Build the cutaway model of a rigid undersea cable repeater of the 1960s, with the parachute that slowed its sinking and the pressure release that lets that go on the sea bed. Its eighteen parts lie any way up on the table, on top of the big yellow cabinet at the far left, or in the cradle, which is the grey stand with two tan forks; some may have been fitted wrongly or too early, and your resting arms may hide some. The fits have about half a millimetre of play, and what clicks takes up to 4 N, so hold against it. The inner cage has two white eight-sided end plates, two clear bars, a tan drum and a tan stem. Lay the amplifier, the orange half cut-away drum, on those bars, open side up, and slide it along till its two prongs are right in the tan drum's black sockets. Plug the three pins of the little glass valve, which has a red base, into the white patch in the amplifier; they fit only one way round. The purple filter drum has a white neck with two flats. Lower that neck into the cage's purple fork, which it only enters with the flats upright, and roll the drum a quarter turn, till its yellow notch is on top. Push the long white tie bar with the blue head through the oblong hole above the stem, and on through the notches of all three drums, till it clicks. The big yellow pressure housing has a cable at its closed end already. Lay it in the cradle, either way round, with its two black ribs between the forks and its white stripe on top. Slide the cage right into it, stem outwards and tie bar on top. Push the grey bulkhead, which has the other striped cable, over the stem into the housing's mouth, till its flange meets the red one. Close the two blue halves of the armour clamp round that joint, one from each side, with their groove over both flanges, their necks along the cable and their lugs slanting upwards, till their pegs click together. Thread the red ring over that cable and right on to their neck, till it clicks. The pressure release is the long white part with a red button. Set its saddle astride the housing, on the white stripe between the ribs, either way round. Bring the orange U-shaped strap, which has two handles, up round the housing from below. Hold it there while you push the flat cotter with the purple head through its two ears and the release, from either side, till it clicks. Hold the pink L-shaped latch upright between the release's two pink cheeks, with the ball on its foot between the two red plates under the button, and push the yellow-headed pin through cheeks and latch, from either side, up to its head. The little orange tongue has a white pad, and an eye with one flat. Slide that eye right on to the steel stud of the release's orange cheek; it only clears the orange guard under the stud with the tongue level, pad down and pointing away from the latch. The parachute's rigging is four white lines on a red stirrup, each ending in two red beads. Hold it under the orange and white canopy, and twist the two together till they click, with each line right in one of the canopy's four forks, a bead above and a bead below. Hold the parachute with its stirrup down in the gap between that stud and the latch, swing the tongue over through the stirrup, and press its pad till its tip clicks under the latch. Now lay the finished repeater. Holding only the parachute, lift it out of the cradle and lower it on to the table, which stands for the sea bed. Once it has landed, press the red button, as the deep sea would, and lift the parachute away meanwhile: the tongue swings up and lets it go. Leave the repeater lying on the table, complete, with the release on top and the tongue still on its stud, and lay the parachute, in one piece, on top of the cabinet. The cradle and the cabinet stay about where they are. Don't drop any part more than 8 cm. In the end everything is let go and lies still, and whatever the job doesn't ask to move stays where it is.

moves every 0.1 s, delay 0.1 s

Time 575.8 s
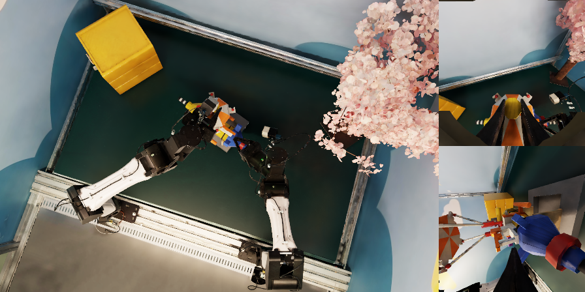C583 R513806300434536566522593471000 L498761318554538575580504440026

R498489509504502500500 L496492497502500497490
R500487508505502500500 L497490497502500497490
R501487508505502500500 L498491496502500497490
R502487508505502500500 L498491496
R502487507504501500500 L497490496
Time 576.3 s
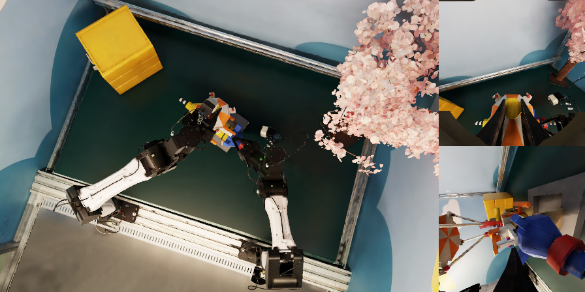C583 R512807301434536566522593471000 L498762318555536575580503440026

R502488507504501500500 L496490497
R502489506504501500500 L496491497
R502493504 L497493498
R502497502 L499496499
R501499501
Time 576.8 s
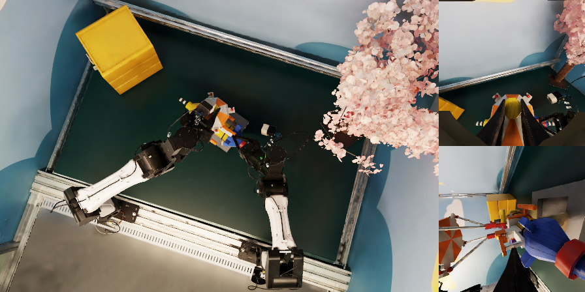C583 R512804302434534567521594474000 L497759317555534576580502440026

hold
hold
L501502500
hold
hold
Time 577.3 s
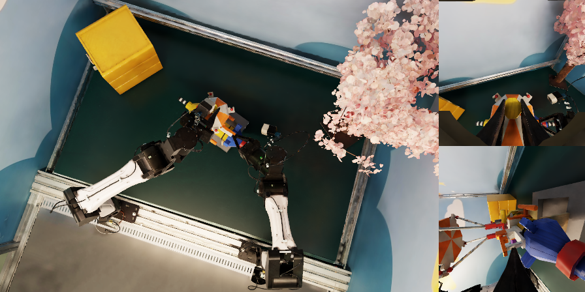C583 R512804302434533568521594474000 L497759317555534576581502441026

L501502501
hold
L501502501
L501502501
L501502501
L501502501
L501502500
L501502500
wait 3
R499493501500500500514
R498486503500501500506
R498481503
R496480501
R492483500
R489483499497499500500
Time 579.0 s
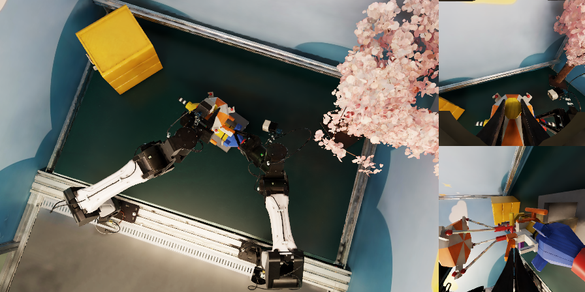C583 R512798305435532569521595476002 L497759317555534576581502441026

R487483501
R486484503
R484490505
R483497507496500500500
R488505504495500500500
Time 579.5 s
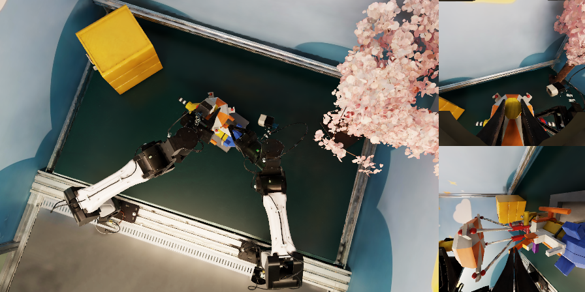C583 R507789308434530569521595478002 L497759317555534576581503441026

R489510504495501500500
R490510504495501500500
R488507505496500500500
R491505504
R493505503
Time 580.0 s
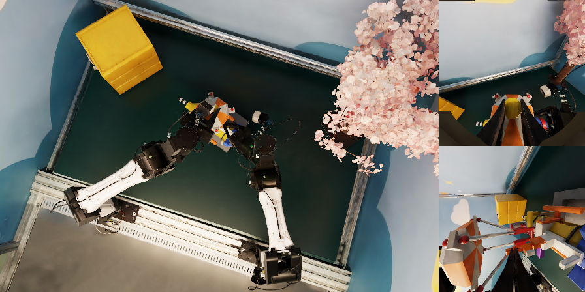C583 R503789311434532568521595476002 L497759317555534576581503441026

R493506503
R491507503
R490507503
R491505503
R493503503
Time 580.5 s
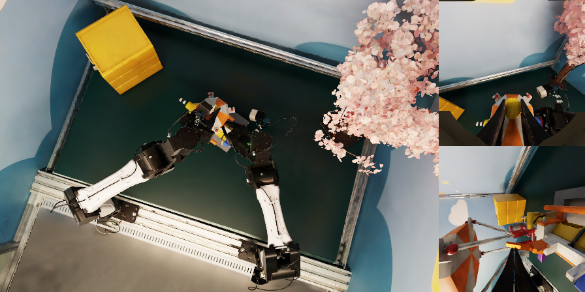C583 R501791312434533568521594474002 L497759317555534576581503441026

R495501502
R497501500
R497501500
R497501500
R497501500
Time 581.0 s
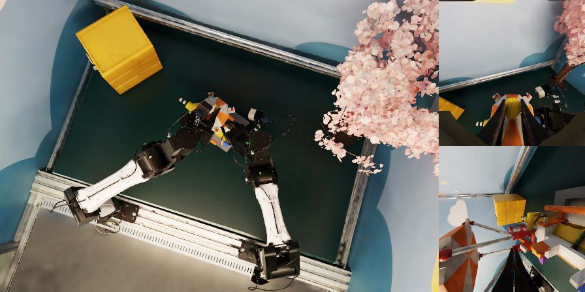C583 R500791313435533568521594474002 L497759317555534576581503441026

R498501500
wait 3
R497502501
R495504502501500499500
R494507502
R495509502
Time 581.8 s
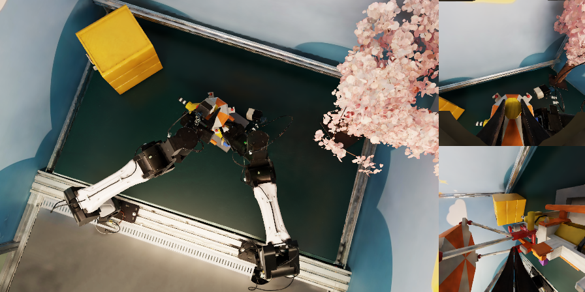C583 R498792313434533568521594474002 L497759317555534576581503441026

R498510501
R500513500
R501517498498500499500
R501522496496500498500
R502526495494500498500
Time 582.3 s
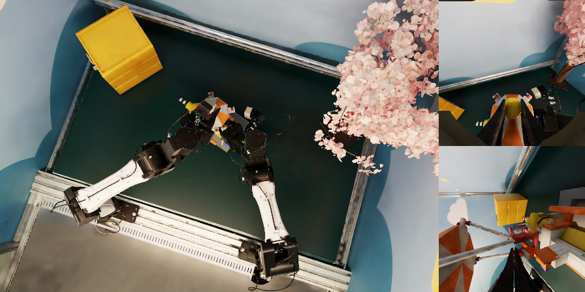C583 R497793314434532568521595476002 L497759317555534576581503441026

R502527494493500498500
R502528493492500497500
R502530492491500497500
R503533491490500497500
R503536490489500497500
R503537490488500497500
R503540489487500496500
R503543488486500496500
R504545488486500496500
R504545488486500496500
R504544488486500496500
R504544488486500496500
R504544488486500496500
R504544488486500496500
R504544488486500496500
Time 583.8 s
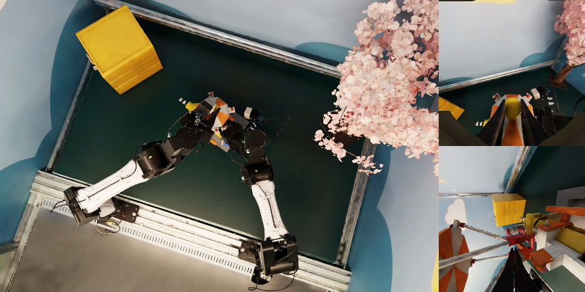C583 R497794314434533568521595475002 L497759317555534576581503441026

R504543488485500496500
R504541488485501496500
R504541488485501496500
R504541488485501496500
R504541488485501496500
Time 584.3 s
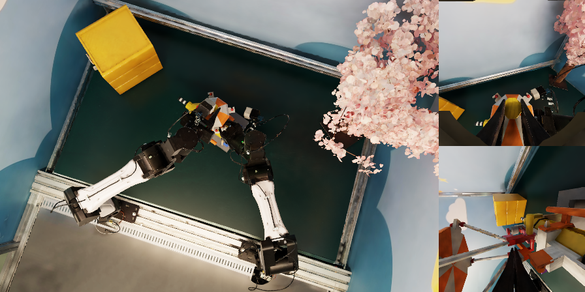C583 R497795314434531569521595477001 L497759317555534576581503441026

R504541488484501496500
R504541488484501496500
R503544488483500495500
R503547487482500495500
R502550486481500494500
R502552486480500494500
R502555485479500494500
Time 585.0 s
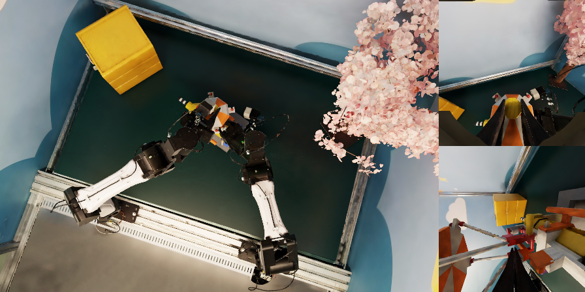C583 R497795314434531568522595478001 L497759317555534576581503441026

R501557485478500493505
R502554485478500494505
R502554485479500494505
R502554484479500494500
R502554485479500494500
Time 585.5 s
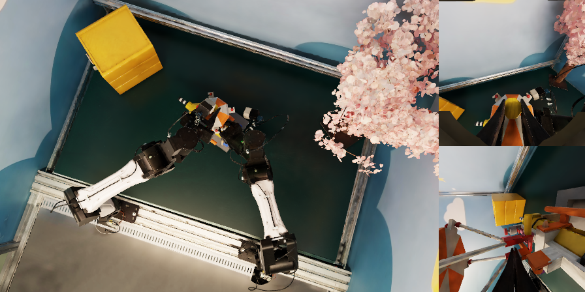C583 R497796314434532568522595477001 L497759317555534576581503441026

R502554485479500494500
R502554484479500494500
R502554485479500494500
R502554485479500494500
R502554485479500494500
R502554484479500494500
R502554484479500494500
R502547486482500495500
R501541488484500495500
R501534490487500496500
R501528492489500497500
R500521494492500498500
R500515496494500498500
R500509497496500499500
R500503499499500500500
R503499497
R507495496498500499500
R509491493497500499500
R510486491497500498500
R518484484497500498500 L502500498
R527482478 L505501496
R537485475498500498500 L507501495
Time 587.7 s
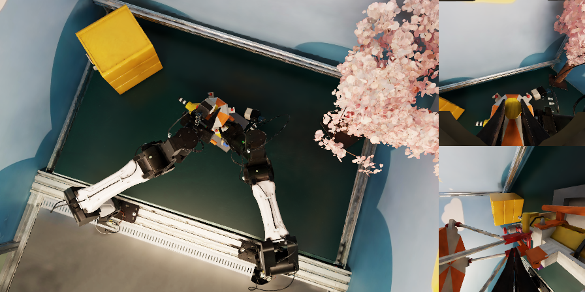C583 R499796313435536567523593473002 L497759317555534576581503441026

R541487474499499498500 L507501496
R533485477501497498500 L505500498
R531489483501495498500 L503497500
R530495488499494498500 L501494501
R534500491497494498500 L500492501
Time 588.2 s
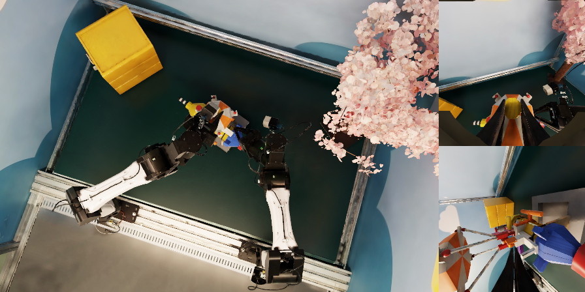C583 R515799307438544565526590464002 L499761315555535576580503440026

R537500493497493499500 L500490501
R537500494497493500500 L500487501
R536500492497493501500 L501484501
R535497489497493503500 L500482501
R535494488498493505500 L500482501
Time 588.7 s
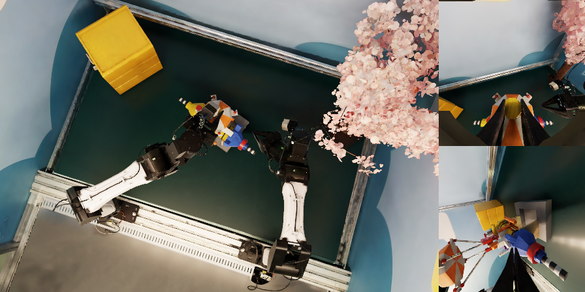C583 R532806305437552558527584454002 L499759315555535576580503440026

R536493487499493507500 L500482501
R537490485500495509500 L500482501
R536487483501496511500 L499482500
R533484482502496512500 L499481500
R521481487503496510500 L498480500
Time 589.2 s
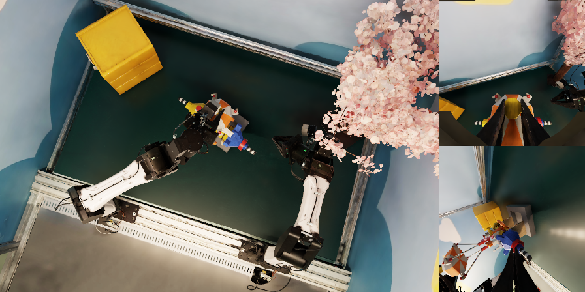C583 R549811301433552553521582446002 L500757316554536576580504441026

R507480492505496507500 L498474500502499497490
R496479495505496505500 L498467500502499497490
R494479498506496504500 L498461500502500496490
R496479499506497503500 L497456500503500494490
R497479500506498502500 L495455498505500493490
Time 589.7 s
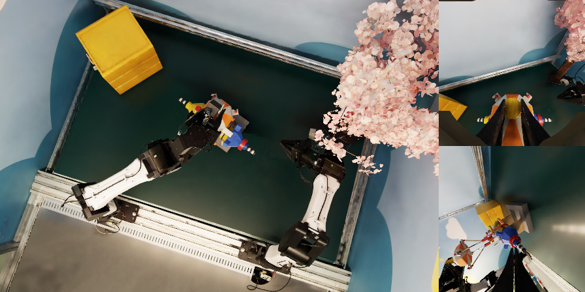C583 R554811298430549552516582445002 L501757316552541574580506440026

R498482501506498501500 L494452498506499491490
R499486500504499501500 L494449499507499490490
R500490500503500500500 L494446500507499489490
R500493499 L494445500508499488490
R500495499 L494443500508499487490
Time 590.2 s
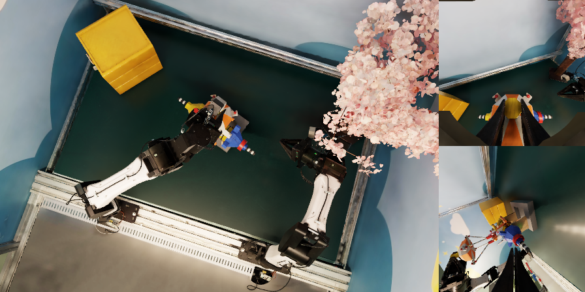C583 R553807298427545552515585449002 L501756316551546573580507440026

R500496499 L494441500508499487490
R500498500 L494440500509499486490
L494442500509499486490
R501502500 L493447499509499487490
R501503500 L494448500509499487490
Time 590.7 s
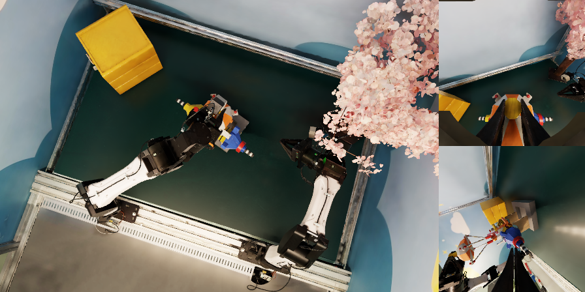C583 R553805298428544553516585450002 L501753316550547573580507440026

R500502500 L495448500509499486490
R500503500 L495449501509499486490
R500503500 L495448501509499486490
R500503499 L495451501509499487490
R500503499 L496458501508499488490
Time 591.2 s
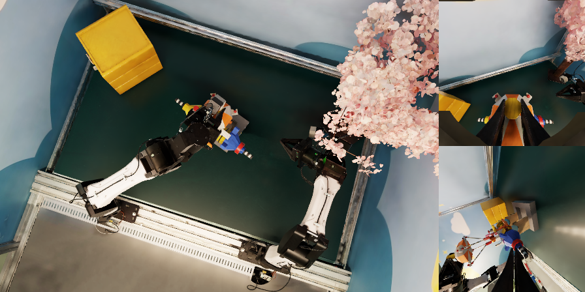C583 R553805298428544553516586451002 L500751315551546573580507440026

R500503499 L497469501506499491490
L498477501505499492490
L497479500504500493490
L497483499503500495490
L496487498502500496490
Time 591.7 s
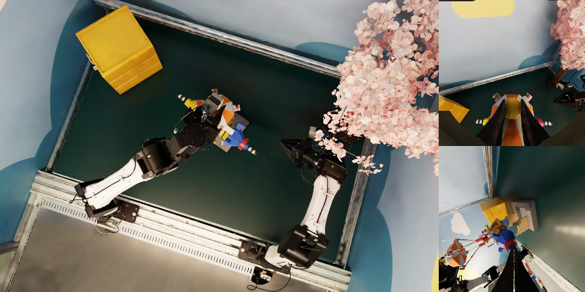C583 R553806298428544553516585450002 L500744316553538575580504441026

L498490498502500497490
L499494500
hold
L502503501
L502504500
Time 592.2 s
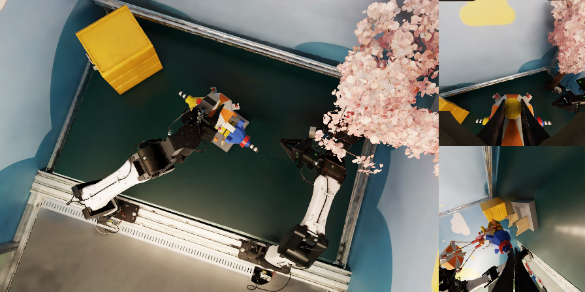C583 R553806298428544553516585450002 L499740315555534576581503441026

L502504500
L502503500499502501490
L502502499
L506502493499507501490
L510503486499511501490
L514503480499516500490
L515503476499519500490
L517504472499522500490
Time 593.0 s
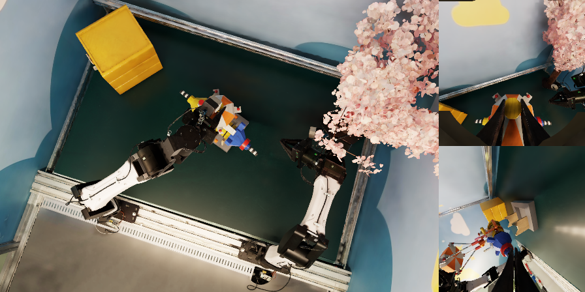C583 R553806298428545553516585450002 L501740313560535572576504435026

L519504469499525500490
L521506468499526500490
L522507468499527501490
L523508467499528501490
L523508465499529500490
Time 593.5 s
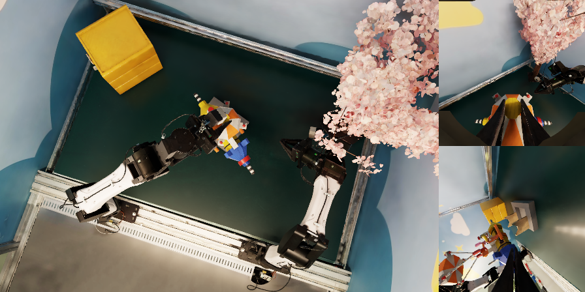C583 R553806298428545553516585450002 L506740304576535555558503418026

L523508463499529500490
L522508463499529500490
L521508462499530500490
L522510461499530500490
L523514460499531500490
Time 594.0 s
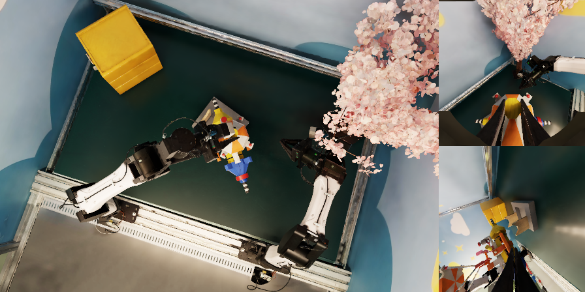C583 R553806298428545553516585450002 L512741293588535531532503405026

L525519460498531500490
L526526460498532501490
L527535462498532502490
L528545463497532503490
L529553462496532504490
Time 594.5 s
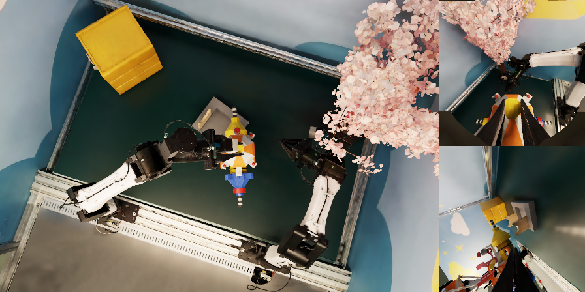C583 R553806298428545553516585450002 L516741282594533506504505400026

L528558463496531504490
L525559463496530503490
L520555466496528502490
L517550468496525502490
L513546473496522501490
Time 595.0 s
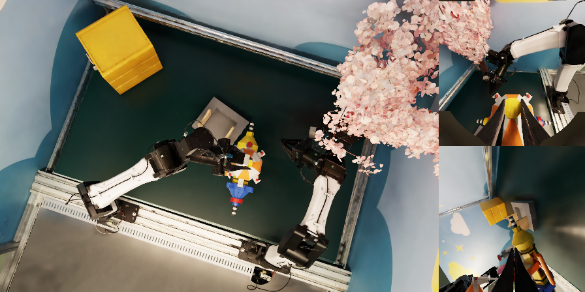C583 R553806298428545553516585450002 L523757274592535482479504402026

L510544476496519501490
L507543480495515501490
L505542483495513502490
L504534485495511503490
L502528484495511503490
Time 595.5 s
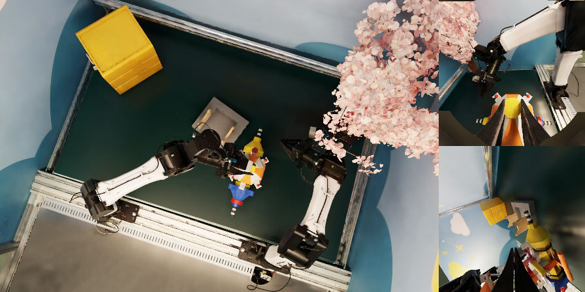C583 R553806298428545553516585450002 L526768271590535474470506405026

L502526484494510502490
L501526484494510502490
L500529484494510504490
L499528484493510504490
L499524484494510504490
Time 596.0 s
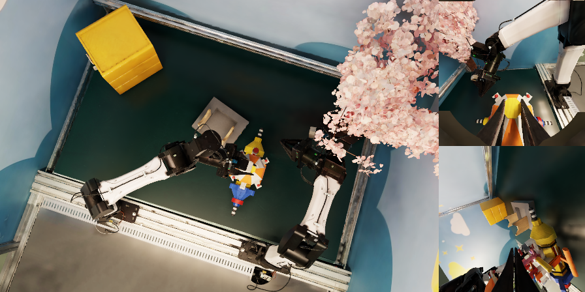C583 R553806298428545553516585450002 L526771271590534473469507405026

L499525484494510503490
L498525484494510504490
L498526484494510504490
L498525484493510504490
L498525484494510504490
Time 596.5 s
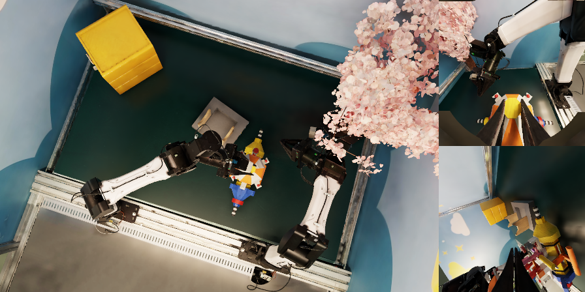C583 R553806298428545553516585450002 L526774271590534473469507405026

L498523484494510504490
L498521484494510504490
L498521484493510504490
L498521484493510504490
L497521484493510504490
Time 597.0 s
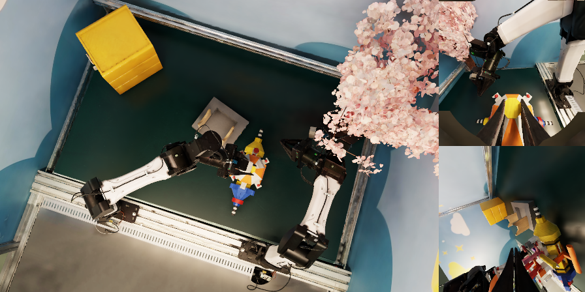C583 R553806298428545553516585450002 L527775271590534473469507405026

L498520485494509504490
L498516488495507504490
L499511490496506503490
L498508492496504502490
L499508494497503503490
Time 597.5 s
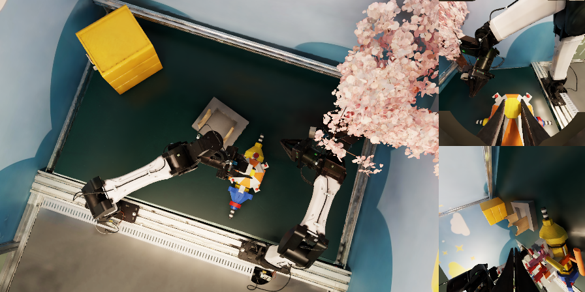C583 R553806298428545553516585450002 L526777268588533467463504407026

L499508496497501503490
L499507497498500503490
L499507498498500504490
L499507499498500503490
L499507499498500503490
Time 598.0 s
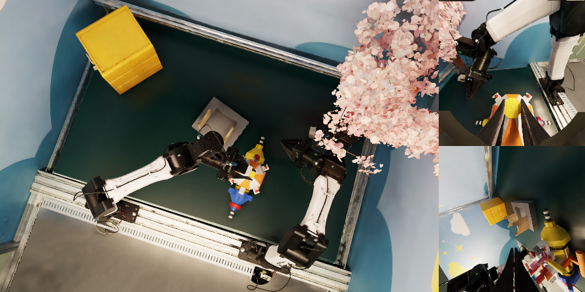C583 R553806298428545553516585450002 L526778267588533465461504408026

L499507500498500503490
L499507500498499503490
L499506500498499503490
L499506501498499503490
L499506501499499503490
L499506501499499503490
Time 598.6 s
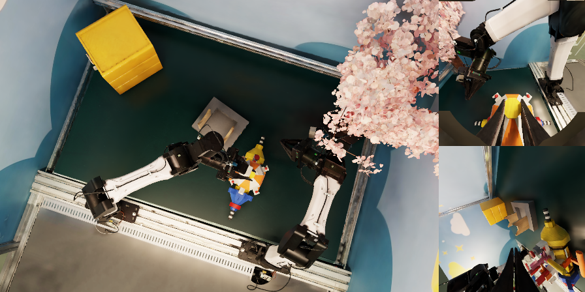C583 R553806298428545553516585450002 L526778267587532464461503408026

L499506501499499503490
L499505501
L499505502
L499505503
L500504503
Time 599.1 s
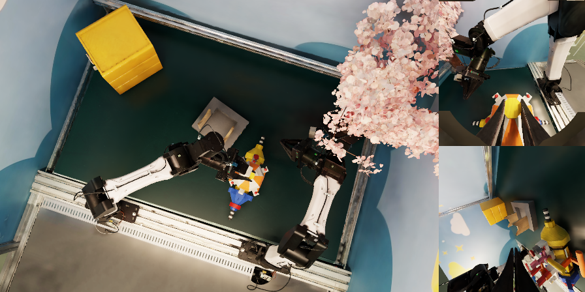C583 R553806298428545553516585450002 L526778266587533463460502408026

L500504503
L500503503
L500503503
L501502503
L501502503
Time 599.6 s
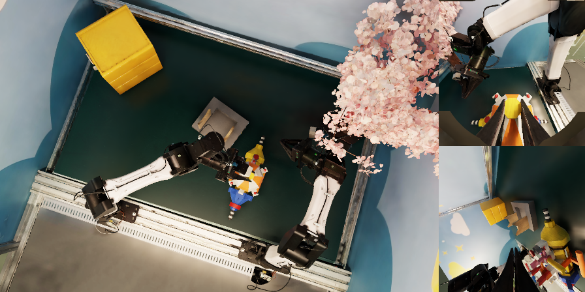C583 R553806298428545553516585450002 L526779266586534463460501408026

L501501503
L501501503
L501501502
hold
hold
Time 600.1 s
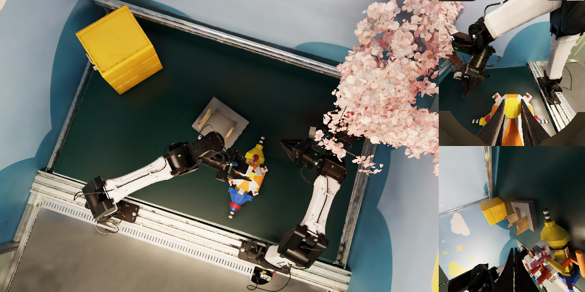C583 R553806298428545553516585450002 L526779267587534464461501408026

hold
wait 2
R493502496493500504500 L500501500
R486505492486500508500 L501503500
R482506489480501511500 L502505499
R479507488477501512500 L502506499
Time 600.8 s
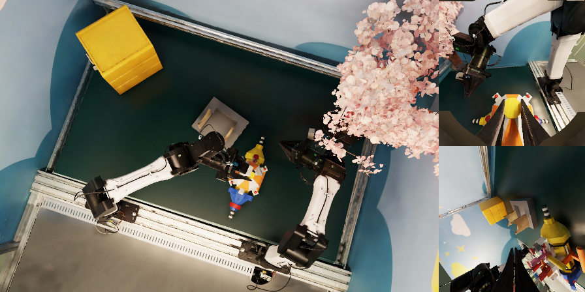C583 R551806296426545550513582445002 L526779267587535464461501408026

R479506488475502512500 L502507499
R481504488474502512500 L502507499
R482502488474502512500 L502507499
R482502487473503511500 L501506498
R481501485472503511500 L501505498
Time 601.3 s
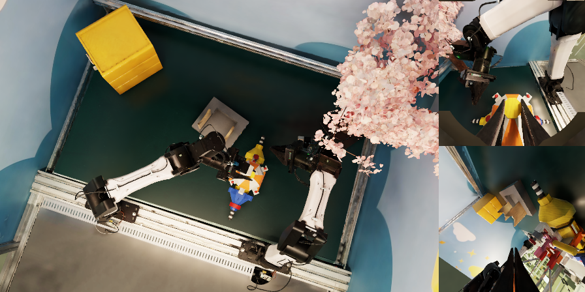C583 R544809291420547538502565424002 L526780267587535464462501408026

R481500484472502511500 L501504498
R482499485472502510500 L501504498
R483499485473502509500 L500503498
R486499487477502507500 L500502498
R488500491483502505500
